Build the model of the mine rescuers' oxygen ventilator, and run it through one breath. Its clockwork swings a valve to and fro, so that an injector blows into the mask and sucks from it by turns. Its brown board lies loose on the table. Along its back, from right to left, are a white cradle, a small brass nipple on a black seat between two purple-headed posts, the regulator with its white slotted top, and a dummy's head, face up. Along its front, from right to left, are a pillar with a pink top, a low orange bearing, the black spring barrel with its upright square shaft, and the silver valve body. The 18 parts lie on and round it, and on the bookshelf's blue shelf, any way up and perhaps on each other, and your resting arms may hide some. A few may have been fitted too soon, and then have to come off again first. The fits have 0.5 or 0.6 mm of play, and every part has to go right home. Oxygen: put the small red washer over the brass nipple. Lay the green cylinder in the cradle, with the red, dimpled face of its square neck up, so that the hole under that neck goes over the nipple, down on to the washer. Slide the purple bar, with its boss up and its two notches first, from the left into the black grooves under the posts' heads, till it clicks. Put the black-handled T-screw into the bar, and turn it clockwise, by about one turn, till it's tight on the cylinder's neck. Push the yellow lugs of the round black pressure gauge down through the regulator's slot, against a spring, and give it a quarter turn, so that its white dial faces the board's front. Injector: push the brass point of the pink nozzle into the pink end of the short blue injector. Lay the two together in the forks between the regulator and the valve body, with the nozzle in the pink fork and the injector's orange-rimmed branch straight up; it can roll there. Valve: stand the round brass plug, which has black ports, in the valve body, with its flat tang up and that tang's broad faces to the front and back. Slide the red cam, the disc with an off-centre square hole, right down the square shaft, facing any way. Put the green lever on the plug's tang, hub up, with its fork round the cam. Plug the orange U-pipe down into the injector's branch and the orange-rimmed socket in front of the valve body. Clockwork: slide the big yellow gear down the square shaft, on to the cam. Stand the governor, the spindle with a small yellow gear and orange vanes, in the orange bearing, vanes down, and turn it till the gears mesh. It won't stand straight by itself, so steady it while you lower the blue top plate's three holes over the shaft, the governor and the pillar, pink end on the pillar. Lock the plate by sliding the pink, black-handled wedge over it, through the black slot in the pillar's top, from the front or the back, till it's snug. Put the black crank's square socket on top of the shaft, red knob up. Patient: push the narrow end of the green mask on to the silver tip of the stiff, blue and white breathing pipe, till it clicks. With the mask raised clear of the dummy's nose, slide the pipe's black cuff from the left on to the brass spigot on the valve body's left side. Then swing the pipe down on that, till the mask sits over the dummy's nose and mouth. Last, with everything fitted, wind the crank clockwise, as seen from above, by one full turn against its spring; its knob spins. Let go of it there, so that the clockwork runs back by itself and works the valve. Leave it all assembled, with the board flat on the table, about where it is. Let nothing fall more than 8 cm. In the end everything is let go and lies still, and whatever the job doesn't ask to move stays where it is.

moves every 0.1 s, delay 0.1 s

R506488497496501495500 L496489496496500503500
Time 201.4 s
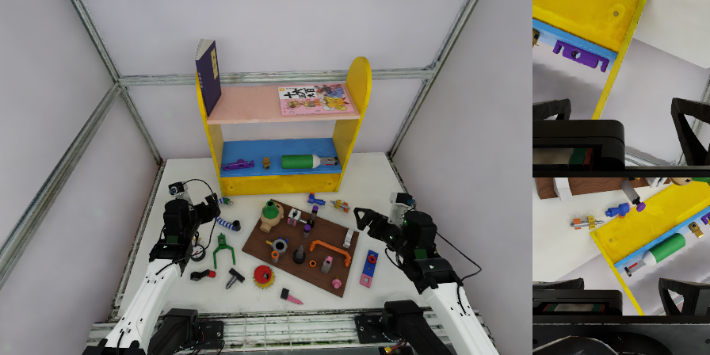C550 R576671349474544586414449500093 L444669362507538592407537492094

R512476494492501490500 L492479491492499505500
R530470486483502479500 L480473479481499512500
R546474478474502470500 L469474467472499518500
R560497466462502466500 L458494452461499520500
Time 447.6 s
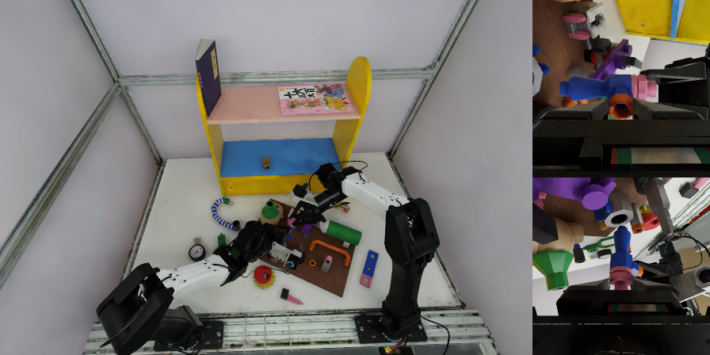C550 R517684349418548469522476405027 L514687343570541558526409533022

R501509497498500497490 L506477505506500494490
R501509497498500497490 L506477505506500494490
R501509497498500497490 L505477506506500494490
R501509497499499497490 L505477506506500494490
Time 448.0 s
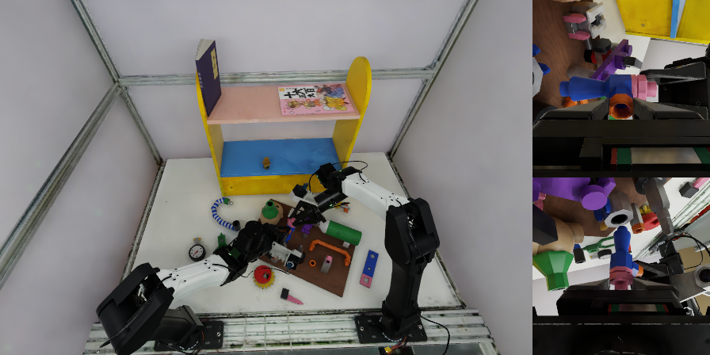C550 R517684349418548469522476405027 L514687343570541558526409533022

R501509497499499497490 L506477505506500494490
R501509497499499497490 L506477505506500494490
R501509497498499497490 L506477505506500494490
R501509497498499497490 L505477506506500494490
R501509497498499497490 L506477505506500494490
R501508497498499497490 L506477505506500494490
R501509497498499497490 L506477505506500494490
R501508497498499497490 L505477506506500494490
R501508497498499497490 L505477506506500494490
R501508497498499497490 L505477505506500494490
R501508497498499497490 L506477505506500494490
R501508497498499497490 L506477505506500494490
R501508497499499497490 L506477505506500494490
R501508497499500497490 L505477505506500494490
R501507498 L506477506506500493490
R501507498 L505477506506500494490
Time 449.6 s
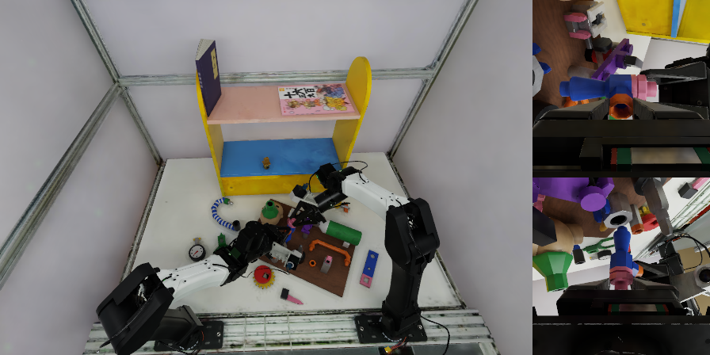C550 R517685349419549469522476406027 L514687343570541558526409533022

R501507498 L506477505506500494490
R501507498 L506477505506500494490
R501507498 L506477505506500493490
R501507498 L505477506506500493490
R500506498 L505476506506500493490
R500504499 L505475506506500493490
R500503499 L505474506507500493490
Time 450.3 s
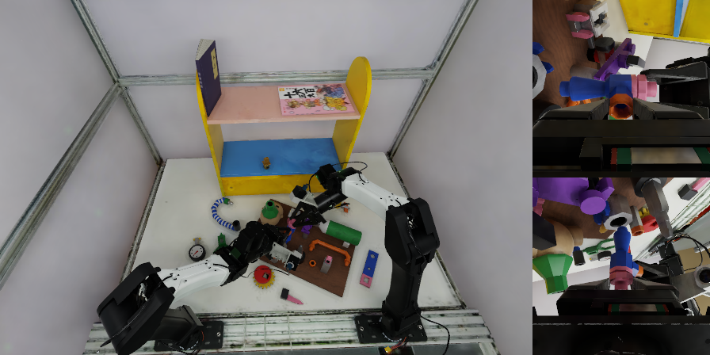C550 R517685349419549468522475406027 L514688342570542557527410534022

R500503499 L506474506507500493490
R500499500499500500490 L503486503504500496490
R500496501500500501490 L500498501501500500490
R500496501500500501514 L500498501
R501497501500500500513 L500497501
R501496501500500501510 L500497501
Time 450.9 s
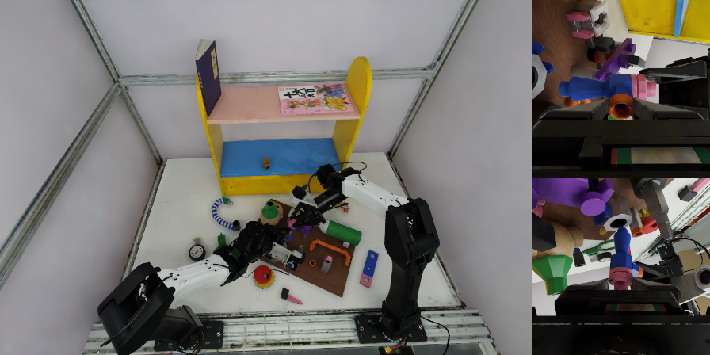C550 R518686348420551468522475406039 L514687343571541558526409533022

R500493503500501503500
R500492505500501504500 L499502499
R499491505500501505500 L499503499
R499490505500501505500 L499503499
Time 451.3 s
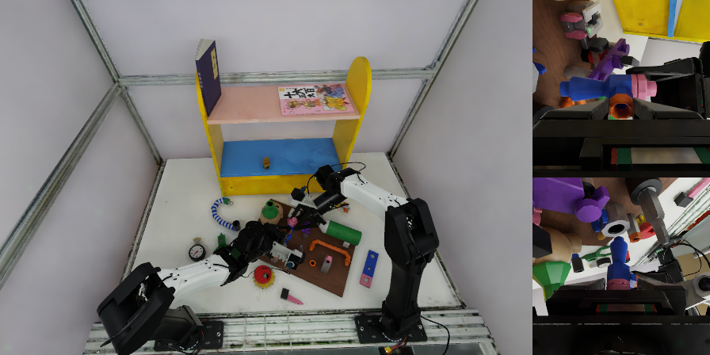C550 R518687347422553467521474406039 L514687343571540558525409532022

R499490506501501505500 L499503499
R504487507501501505500 L499503499
R508484509501501506500 L499503499
R518477514501501506500 L499503499
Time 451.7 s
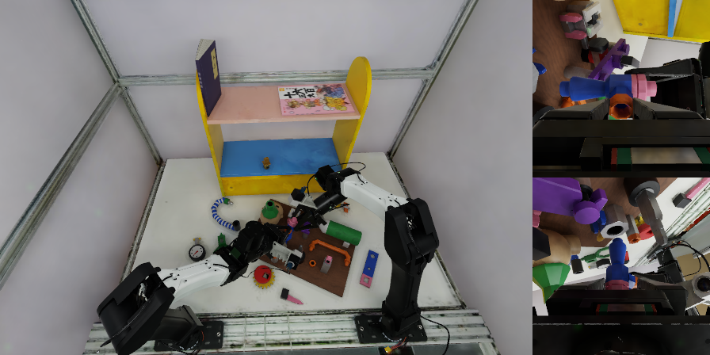C550 R519687347422553467522473406040 L515687343571540558525409532022

R527470518501501506500 L498503499
R536469517500507502500 L498493502493499505490
R540472511499511498500 L499482504488499508490
R550475501497520488500 L500476510477498515490
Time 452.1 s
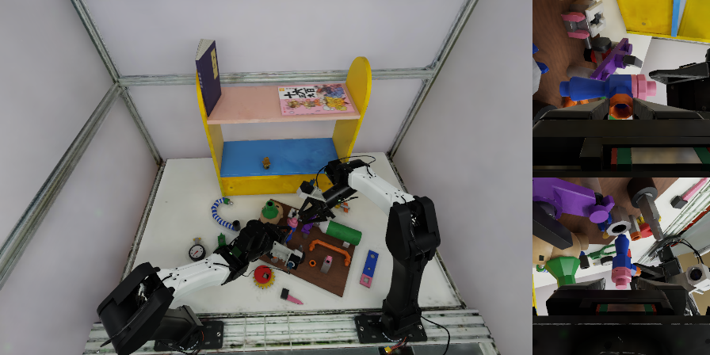C550 R528683352422555470516472406040 L515684344569544557528411535022

R559470495497528481500 L498482512467497521490
R564470491497535476500 L494506509456496527490
R564474491496539474500 L490535502446495532490
R562484491495542475500 L484557493440494535490
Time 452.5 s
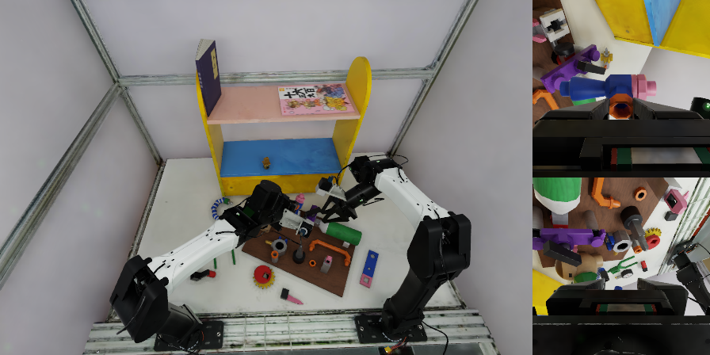C550 R547676348432572491482471406040 L521668357560564548538425554022

R562490491495544476500 L480557488439493534490
R562492491496547478500 L481554489441491531490
R562490492499549480500 L482553492442489529490
R562489492502550482500 L480564483453491523490
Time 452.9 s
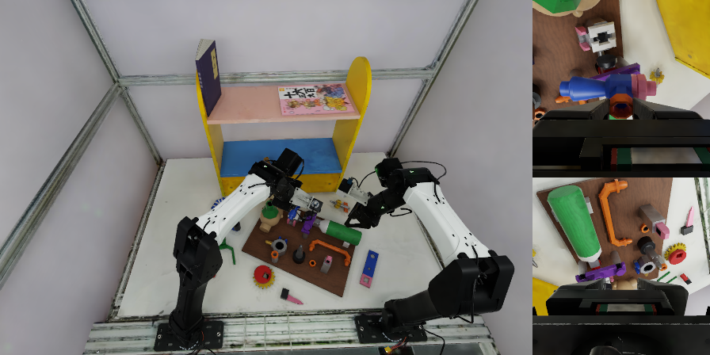C550 R566675342454588511438477425040 L524678368537591517547466582022

R562489492505551484500 L474576471461493519490
R562489492507551487500 L471564460469495515490
R563488492509551488500 L483542470480497508490
R564487493510551490500 L492522481488497503490
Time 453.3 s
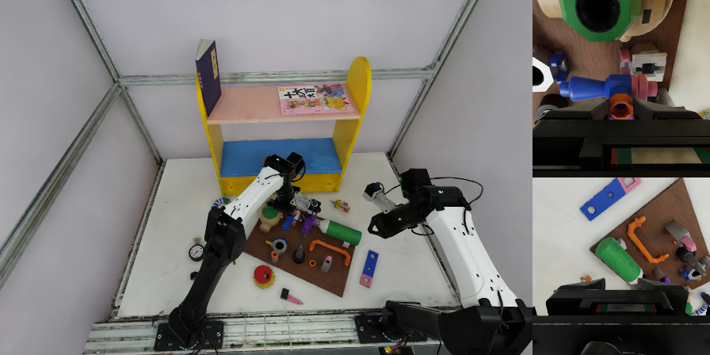C550 R585674335482594528407493463040 L518698364522597493546497589022

R564487493512551490500 L496509487492498500490
R568488491511551492500 L497502488493498500490
R572489488511551494500 L496500487493498500490
R567489491510544496500 L495501485492498501490
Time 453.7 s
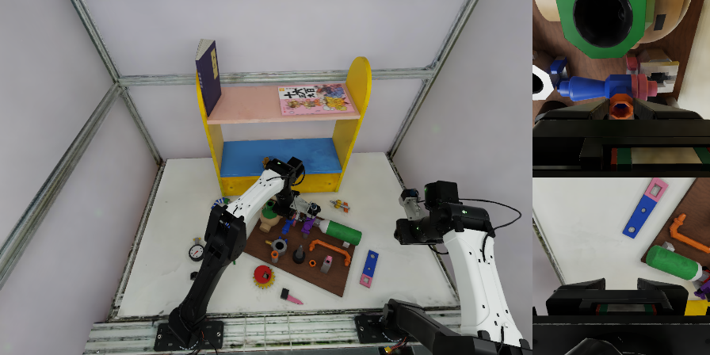C550 R605673329508594533401504514040 L519700364522597493545496589022

R557491494509535497500 L495501485492498501490
R534490503509520498500 L494501485492498501490
R519490508509510498500 L494501485492498501490
R509490512509503498500 L494501485492498501490
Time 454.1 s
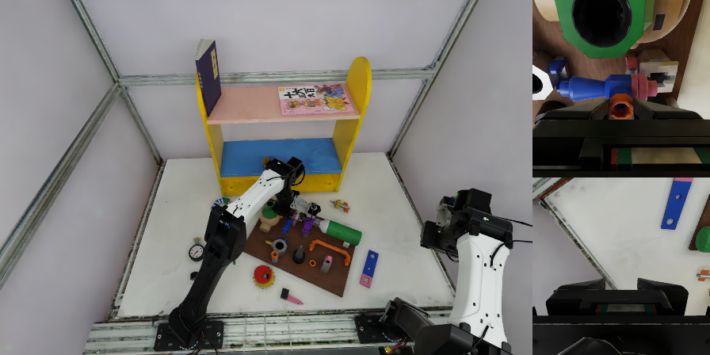C550 R618673324520593530410506542040 L519700364522597493545496589022

R506490512509502498500 L494501484492498501490
R506490512508501498500 L494501484492498501490
R506489512508501499500 L494499486493498501490
R506489512509501499500 L495497488494498501490
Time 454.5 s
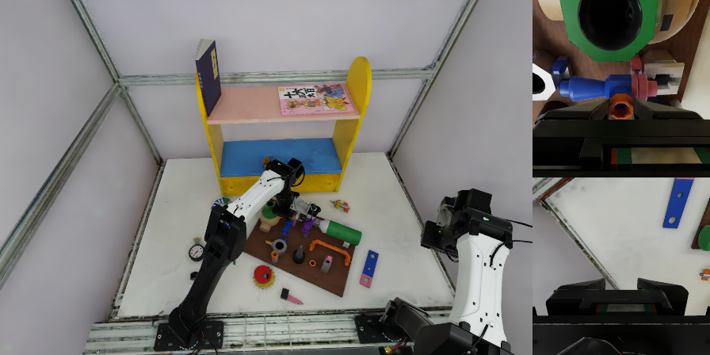C550 R618674324520593529410506543040 L518701363522597491545498589022

R505489512509501499500 L495496489495498501490
R505488512509501498500 L495496489495499501490
R505488512509501499500 L495496489495499501490
R505489512509501499500 L495496489495499501490
R505489512509501499500 L495496489495499501490
R505488512509501499500 L495496489495499501490
R505488512509501499500 L495496489495499501490
